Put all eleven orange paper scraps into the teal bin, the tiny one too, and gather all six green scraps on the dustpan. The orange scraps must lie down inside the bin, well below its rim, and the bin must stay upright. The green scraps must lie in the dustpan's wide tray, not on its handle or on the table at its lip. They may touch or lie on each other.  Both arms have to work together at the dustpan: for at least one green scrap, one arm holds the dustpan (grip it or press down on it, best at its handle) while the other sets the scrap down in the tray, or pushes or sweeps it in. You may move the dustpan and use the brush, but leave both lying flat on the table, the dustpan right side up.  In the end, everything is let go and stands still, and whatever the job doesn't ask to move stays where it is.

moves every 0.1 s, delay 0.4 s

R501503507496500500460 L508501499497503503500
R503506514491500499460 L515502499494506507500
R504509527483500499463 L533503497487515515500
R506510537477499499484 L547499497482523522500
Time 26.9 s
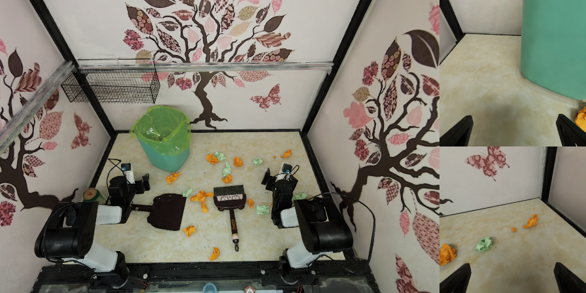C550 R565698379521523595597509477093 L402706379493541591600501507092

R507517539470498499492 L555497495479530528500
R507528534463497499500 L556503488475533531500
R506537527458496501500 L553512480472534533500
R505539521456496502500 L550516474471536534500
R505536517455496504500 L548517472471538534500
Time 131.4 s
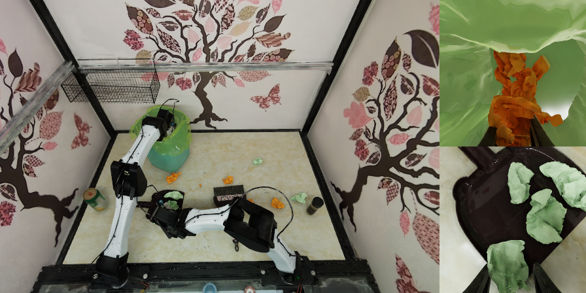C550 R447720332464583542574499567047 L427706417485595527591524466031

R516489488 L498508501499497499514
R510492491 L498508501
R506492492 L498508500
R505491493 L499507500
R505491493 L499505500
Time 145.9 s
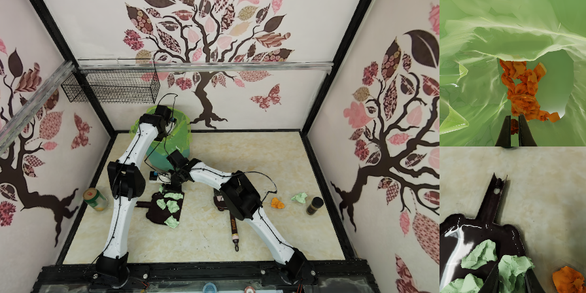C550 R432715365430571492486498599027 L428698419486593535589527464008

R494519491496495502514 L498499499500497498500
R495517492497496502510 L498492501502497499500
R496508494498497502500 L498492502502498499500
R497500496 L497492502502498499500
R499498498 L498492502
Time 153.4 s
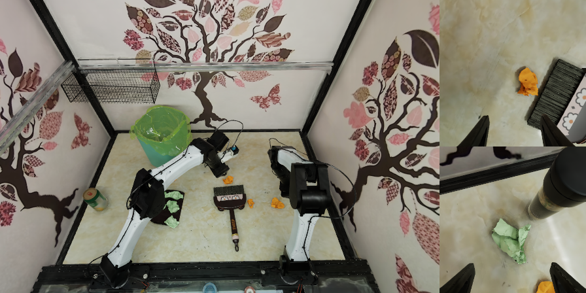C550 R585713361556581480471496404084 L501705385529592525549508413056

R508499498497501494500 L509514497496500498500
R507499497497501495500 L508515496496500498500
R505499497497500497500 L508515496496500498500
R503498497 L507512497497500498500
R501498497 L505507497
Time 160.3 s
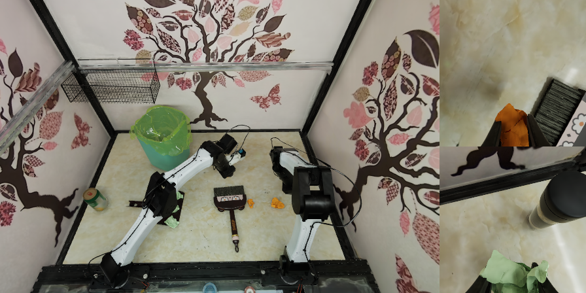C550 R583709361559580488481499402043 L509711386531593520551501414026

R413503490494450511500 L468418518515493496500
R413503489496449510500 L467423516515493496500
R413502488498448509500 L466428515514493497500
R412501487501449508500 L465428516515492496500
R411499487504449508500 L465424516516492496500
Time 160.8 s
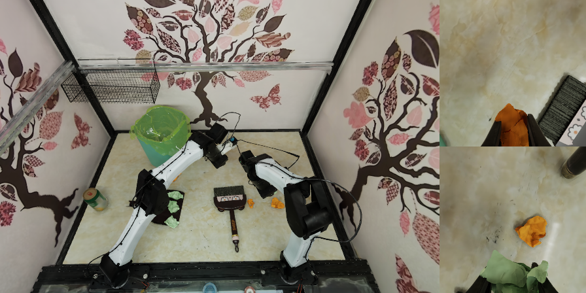C550 R549707359544589513540494408043 L499695394530590533558509419025

R410498487506450507500 L464421516518492495500
R410497487508451507500 L464418515519492494500
R409495488511453508500 L462419514520491494500
R406494489513454508500 L461420516521491494500
R402493490516456509500 L459423519521490495500
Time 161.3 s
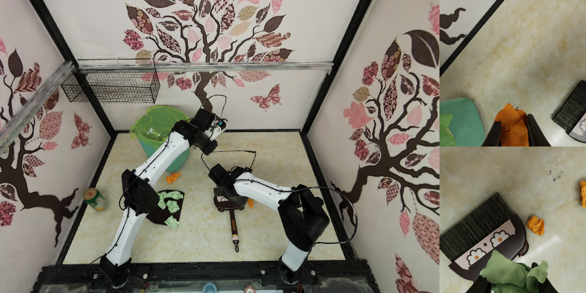C550 R516707352520593532588497453043 L488677401529583548567518428025

R399493490517458509500 L456427520521489495500
R397493490519460510500 L451435521519487497500
R396491490521462511500 L446442520518486499500
R396494492523466512500 L442453520515485501500
R397496494524469512500 L440463519512484502500
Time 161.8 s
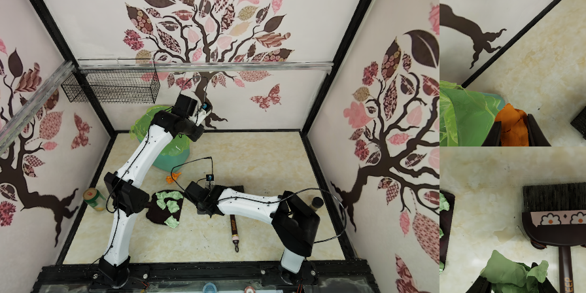C550 R485706343492589544599504511043 L474657408525573564575527440025

R408505503522477511500 L458466511510489501500
R420512510519483509500 L477467504509494500500
R440519518514491508500 L493469499508498499500
R454523521511495508500 L500475497507500499500
R466520519508498508500 L500481497505500500500
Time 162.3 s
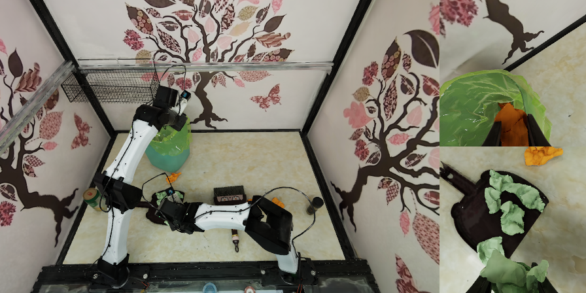C550 R451709336464579549583503556043 L453651418510567574584534457025

R471516517506499509500 L500483497505500500500
R475507516505500509500 L500482497505500499500
R478501515505501509500 L500482497505500499500
R482499511504501508500 L500484498504500499500
R484497508504500508500 L500488499503500499500
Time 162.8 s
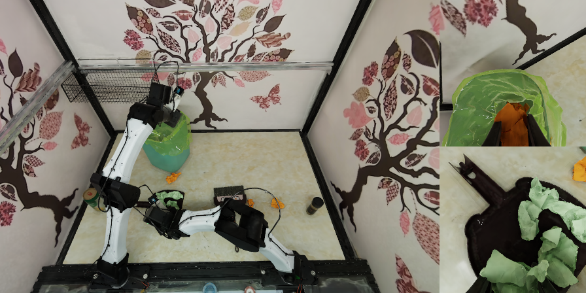C550 R436722338458575552575496566043 L448647419507564576585536462025

R485496508504500507500 L500494500
R486496507503501507500
R487497507503501507500
R487497507503501507500
R488497507503501506500
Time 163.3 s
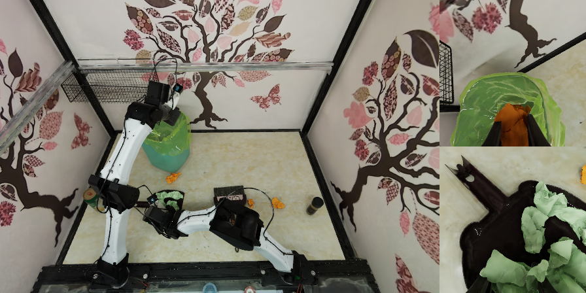C550 R433724340456573553575497566043 L448643418507561579585537464025

R490496505502501505500
R493496504502500504500
R497496502
R499497501
hold
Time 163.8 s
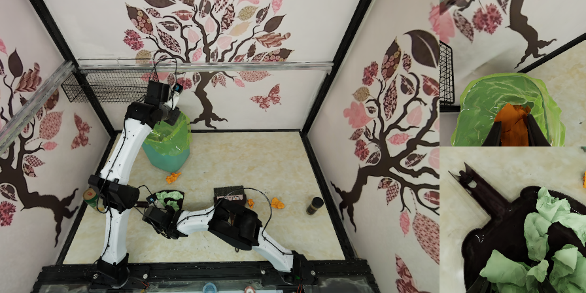C550 R431725341454570554575498566042 L448642418507561579585537464025

R502501500
R503502500
R503502499
R503501499
R503502499
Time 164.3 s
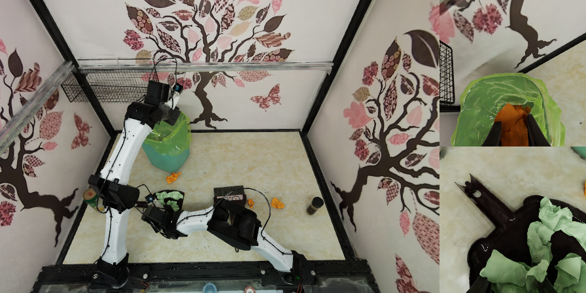C550 R429723342451568555575500566042 L448642418507561579585537464025

R502501499
hold
hold
hold
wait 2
L484511505497496502500
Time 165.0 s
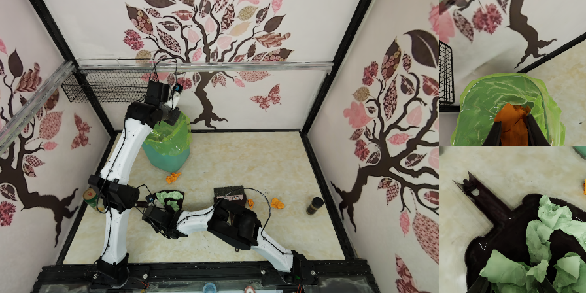C550 R430724342452568555575500566042 L448643418507561579585537464025

L468522510494493504500
R501499499499500500515 L460538511489491505500
R501500499499500500515 L455554512485490506500
R502496498499500500510 L461569509480491507500
R503491497 L469581507476492507500
R506480492 L476584505476493506500
R509468488 L479583503476494505500
R514458483 L482578499478493504500
R518452482 L486576497479493503500
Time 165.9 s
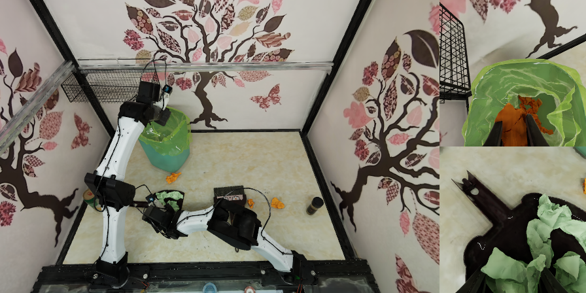C550 R430724342452568555575499566056 L435650421498567575588537469023

R531457477 L489577494478492502504
R540465473 L489580491477491502500
R544475474 L489581489476490502500
R541479477 L488577486477490501500
R528484483 L489571484479490501500
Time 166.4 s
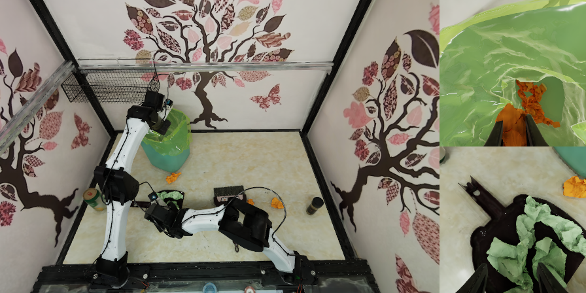C550 R437714339453569555575499566056 L430671423492580559588534467022

R519487488 L490569481479490500500
R507491492 L492561482481491500500
R502494494 L493558482482493500500
R498494495 L494545484485495500500
R497494496 L494531486489496500500
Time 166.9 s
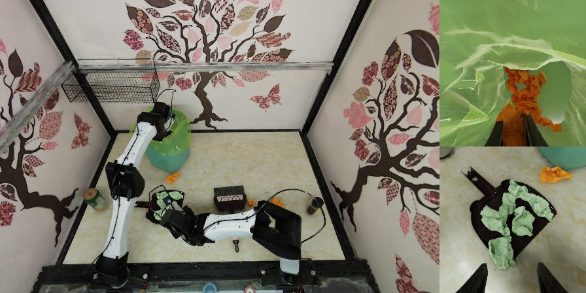C550 R454706331453570555575499566056 L428693422487590542590528467022

R497494496 L495527487490497500525
R498494497 L494526487490497501525
R498494498 L495523489491497501516
R499496500 L495521490492497501500
L495520491492497501500
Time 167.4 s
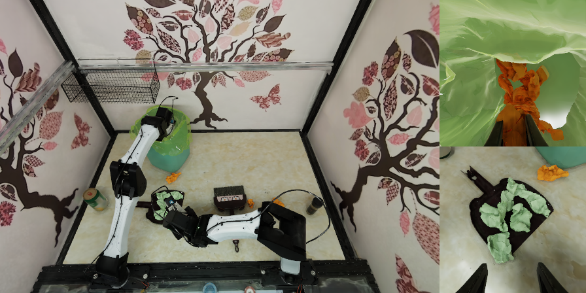C550 R455706330453569555575499566056 L428702420487593534592524469026

L496516492493498501500
L497509495496499500500
L499501496
L501497499
L501496500
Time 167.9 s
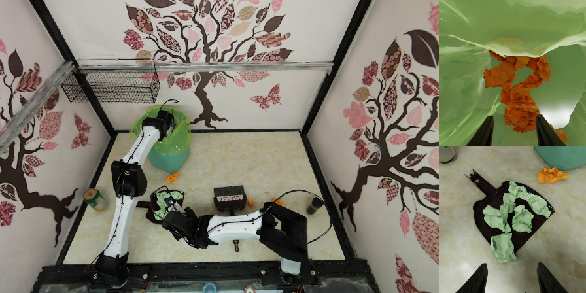C550 R455704330452568555576500565056 L427707418486595528592523470046

L501494501
L501494501
L501494501
L501495501
L501494501
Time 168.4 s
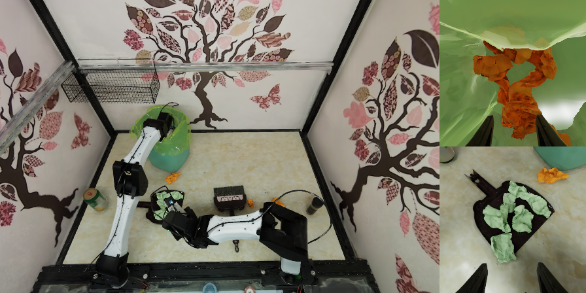C550 R455704330452568555576500565056 L426710417485596524593522470046

L501494501
L501494502
L501494502
L501495502
L501497501
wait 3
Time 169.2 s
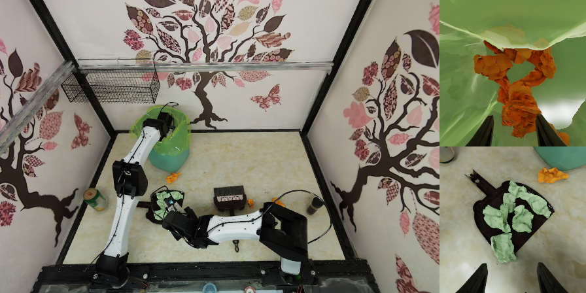C550 R455704330452568555576500565056 L426709417485596525593522470046

hold
R497504495496502496494
R494508490491504493494
R492516481484507488489
R496530473478510482489
R505548474479509481489
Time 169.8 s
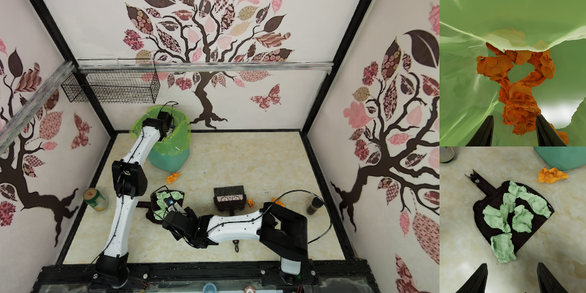C550 R455704330452569555576500565055 L426708417486595526593522470046

R512559479482508482489
R517560486488505487489
R512553492492503491489
R507538495495502496489
R504531497496501498489
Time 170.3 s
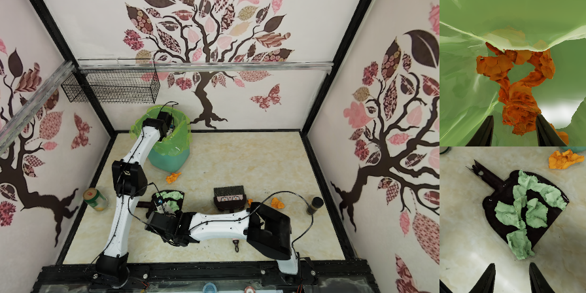C550 R448706325463580547581502559037 L426708417485596526593522470046

R500524503497501498491
R497520510497500498495
R493518516497500497500
R490513522497500498500
R491510520
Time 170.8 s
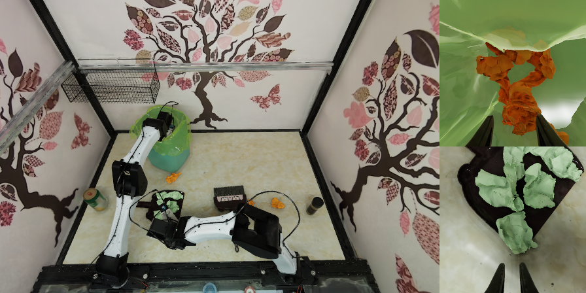C550 R451718323471585544583500556017 L426708417485596526593522470046

R496511513497499497500
R501514504497498496500
R503516499497498495500
R507510494497498495500
R509504491497498495500
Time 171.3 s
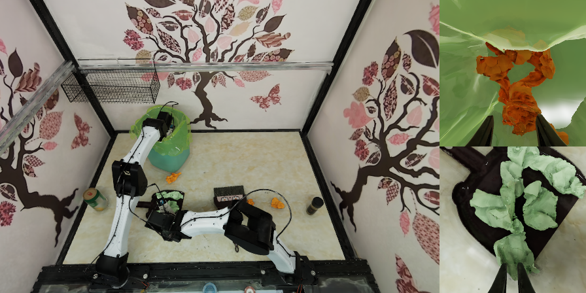C550 R446719330470585544584501554014 L426708417485596526593522470046

R511490487497498496500
R513476485497499497500
R511470486498499498500
R507469487
R504480492
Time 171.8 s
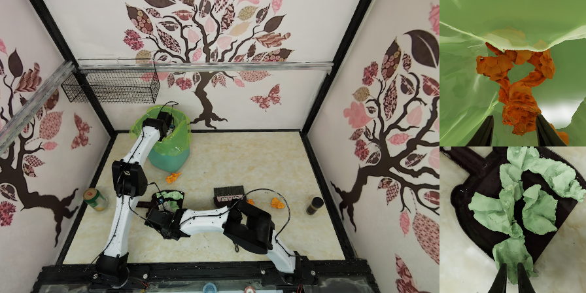C550 R447720331472586543584500555014 L426708417485596526593522470046

R505491495
R506498496
R505498496
R503497497
R502497497
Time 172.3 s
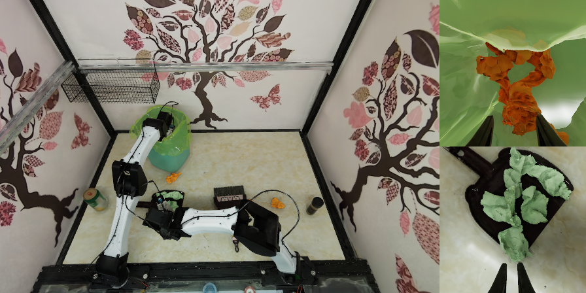C550 R448711328472586542583500556014 L426708417485596526593522470046

R502497497
R500496497
R499496498
R499497499
hold
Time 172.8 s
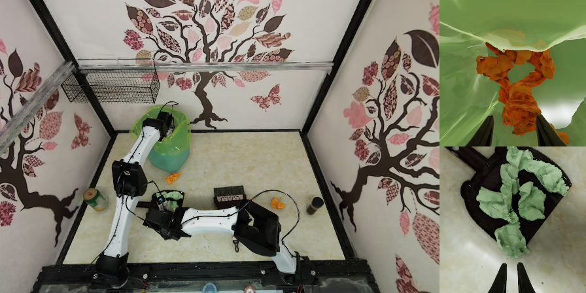C550 R450712327474587542583498556014 L426708417485596526593522470046

hold
hold
R506497502499500500540 L499492502502501501500
R512493505499501499540 L499484504504501502500
R530484513498503497525 L499468507508503502500
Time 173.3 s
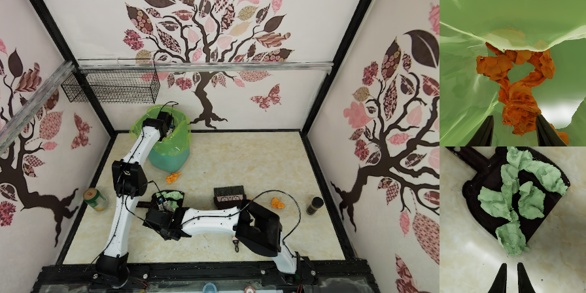C550 R450711327474587542583499555014 L426708417485596526593522470046

R547478519497504494500 L500451510513505502500
R566474527495507492500 L500436512517506502500
R576473530494508491500 L502428514520507502500
R580475527494508491500 L502431513519507502500
R581477524494508491500 L503440511518507502500
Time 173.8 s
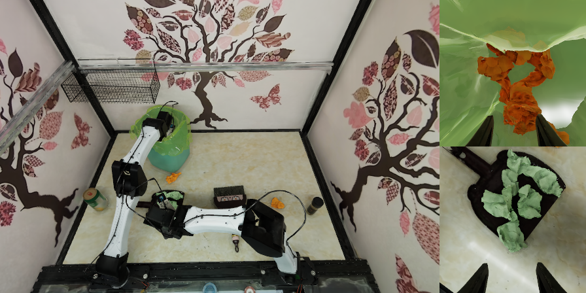C550 R452705328472587541584501555055 L426707417485595527592523469046

R580478522494509492500 L505445509516507501500
R579478521494510493500 L507441508517506500500
R578478521495511495500 L509434506519506497500
R576478520495512496500 L512427506521506494500
R573476521497513498500 L522421500522507489522
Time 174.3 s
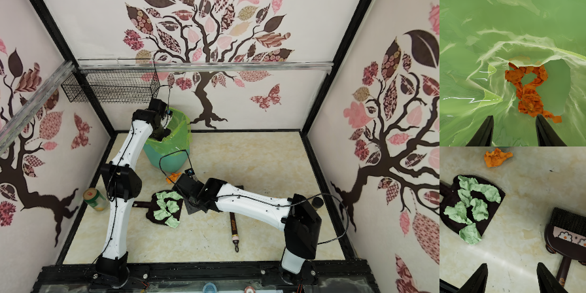C550 R478687341479588542591502541055 L427684420488588546590530467046

R570473522498514500500 L532420495522508485522
R568469524500515502500 L548431487518511485512
R567466524502516504500 L560442480514513485500
R566466524504516504500 L569468473507518491500
R564467524505516505500 L572489470501521497500
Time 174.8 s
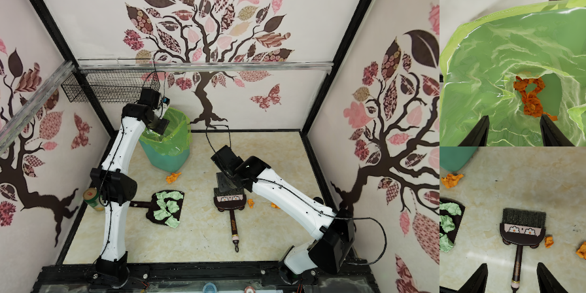C550 R509672353487588545598504519055 L429663420495578562589532467062

R562468525506515505500 L572510467497524503500
R560468526507514505500 L572520465495527508500
R551473524507510504500 L568533461492527510500
R542478523506507503500 L565536460491527510500
R527490520503503502500 L561546460488525509500
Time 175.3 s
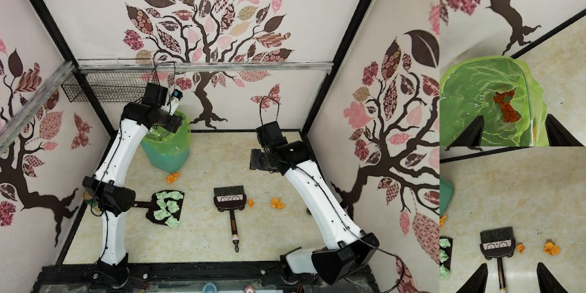C550 R538654363494583555599513491056 L453648409516571568583527452068

R517499518501501501500 L558552460487523508500
R507506515 L558562461485522508500
R503508513 L559572462484522508500
R501508513 L560575462484521507500
R501509512 L560573460484521506500
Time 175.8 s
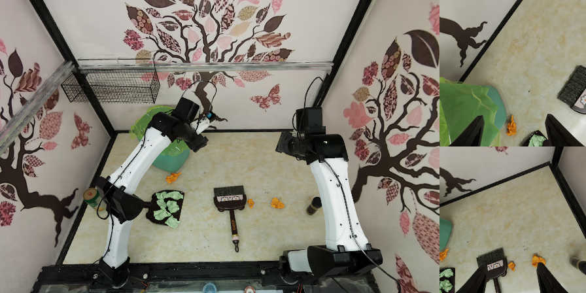C550 R558640369501575566595520475056 L479658392528581552558528424068

R502509512 L561569460486520503500
R502509512 L561567460487520501500
R502507511 L561563460489519499500
R501503508 L561563460490519497500
R500499505 L555558465491517496500
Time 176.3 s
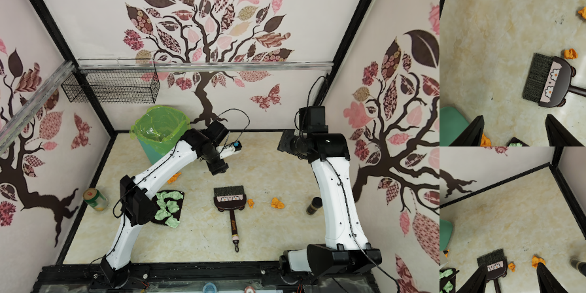C550 R559640370500575566595521476056 L501681374531591528532517407068

R500497503 L549553469492515496500
L537540479494510496500
L528528487496507496500
L519515495498504495500
L514508499499503496500
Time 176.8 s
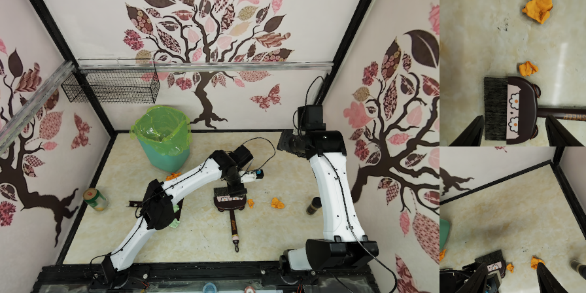C550 R559643372500577564595520476056 L522702358534594508509506401068

L511507500499502497500
L508508499498502498500
L508509499498502498500
L508509498498502498500
L507509499
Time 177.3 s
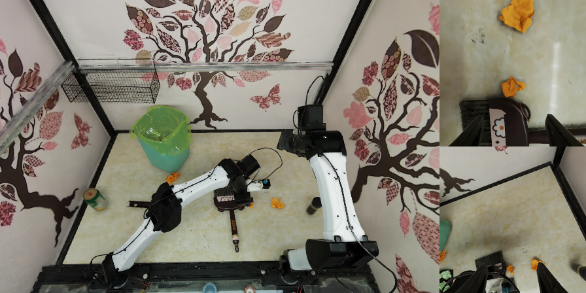C550 R559642373500576565595520477056 L528710354536593503503503400068

L504508499
L502504499
hold
hold
hold
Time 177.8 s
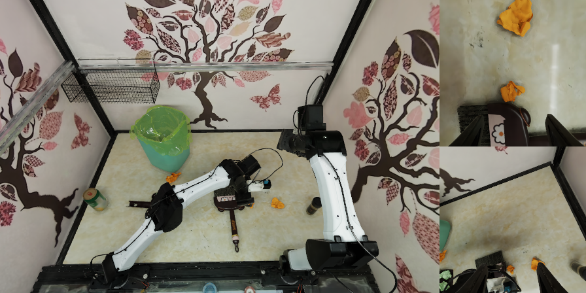C550 R559642373500576565595520476056 L530711353538593502502501400068

hold
L501499499500494501495
L502500499500489501495
L504503499500479501500
L503506501500472501500
L503517504500471501500
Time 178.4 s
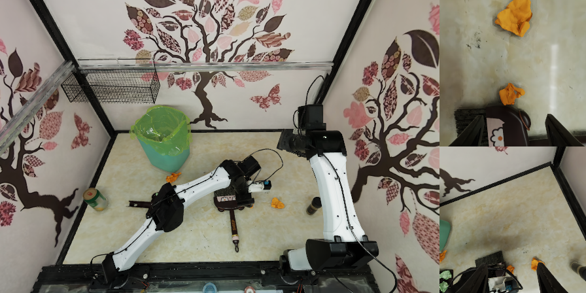C550 R559642373500576565595520477056 L531712353538593501501501400067

L505520508502473499500
L507519513503480498500
L506520513503486498500
L504517513503491499500
L500520509502494501500
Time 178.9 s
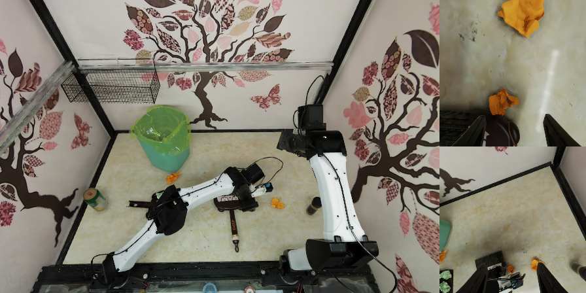C550 R559642373500576565595520477056 L533718350535593506521498402063

L496519506501495503500
L495514505501496503500
L494511504501496503495
L494509504501496503495
L494509504501496503500
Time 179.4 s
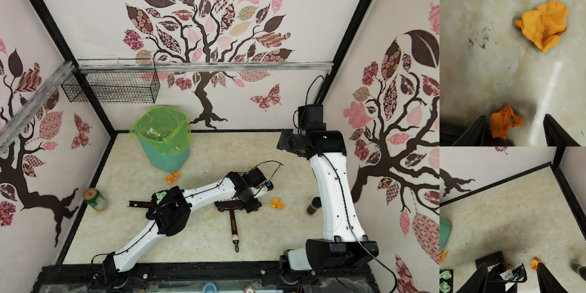C550 R559642373500576565595520477056 L536722353538592512531499405063

L494509503501496503500
L494509503501497503500
L495508502500498502500
L497505501500499501460
L498503500500499501460
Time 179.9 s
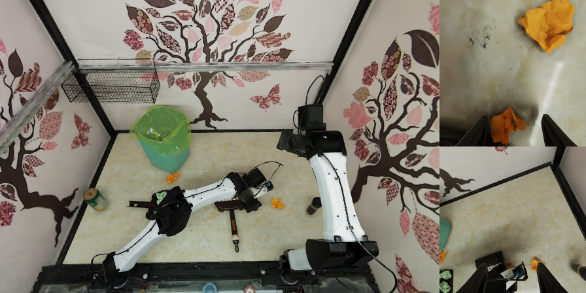C550 R559642373500576565595520477056 L536723353537592513533500406059

L498501500500500501460
L499500500500500500477
L499502499499500501479
L498505499499500501482
L498504499499500501482
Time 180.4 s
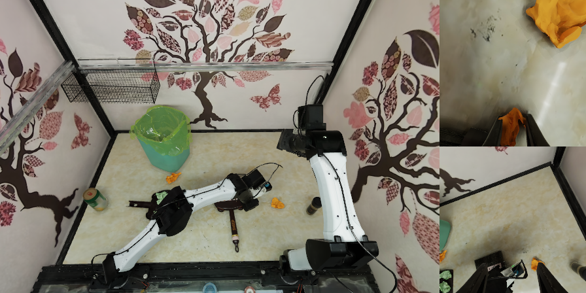C550 R559642373500576565595520477056 L535725354536592514535501406023

L498505499499500501482
L498497499
L497490499
L497476499
L497462499
L499456500
L499456500
L496472498
L494484497
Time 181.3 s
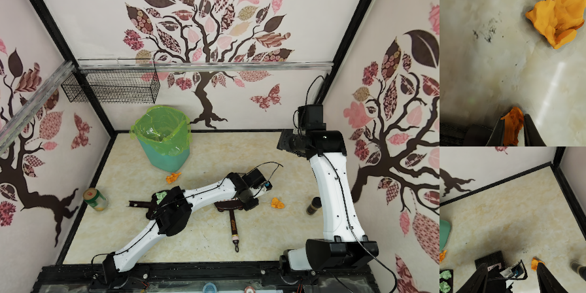C550 R559642373500576565595520476056 L535723353535593514535501406019

L495490498
L498489499
L500488500
L501488501
L501488502
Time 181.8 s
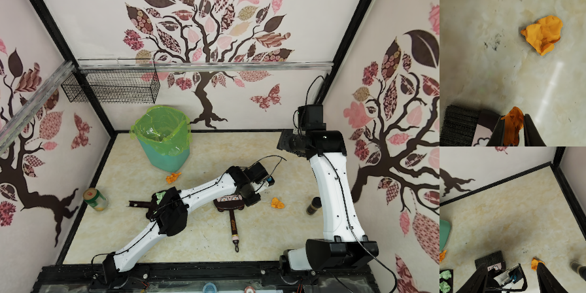C550 R559642373500576565595520476056 L535714353535593514535501406019

L502488501
L502491500
L502493500
L501493500
L501494500
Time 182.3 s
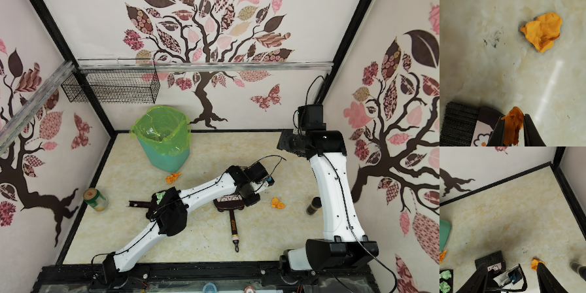C550 R559642373500576565595520476056 L535713353534593513535500406019

L501496500
L501496500
L501496500
L501496499
L501496499
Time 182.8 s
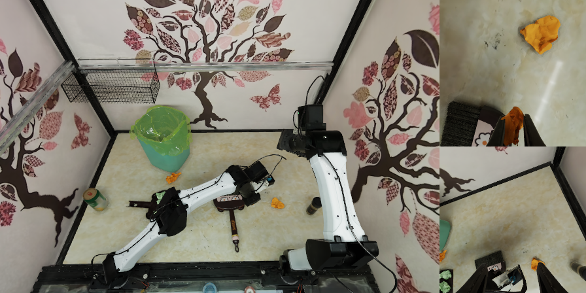C550 R559642373500576565595520476056 L535712353534593513535500406019

L501496500
L501497500
L501496500
L501497500
L501497500
L495492504501499500504
L490488508502498501500
L476474517504495502500
L461464528505492504500
L446455540507489505500
L436453545509487506500
L433455545510486507500
L433458542510486507500
L435460540510486506500
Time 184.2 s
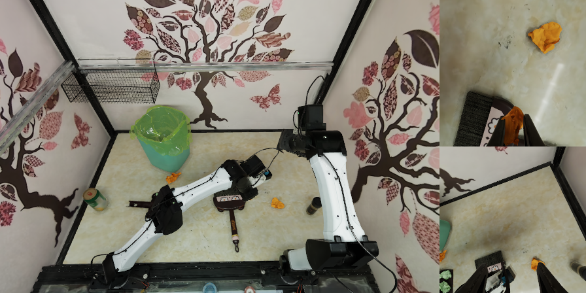C550 R559642373500576565595520476056 L530703357535592517539502408018

L435461539510486506500
L435459540511485505500
L435457541513484503500
L436453542515484501500
L437450542516484500500
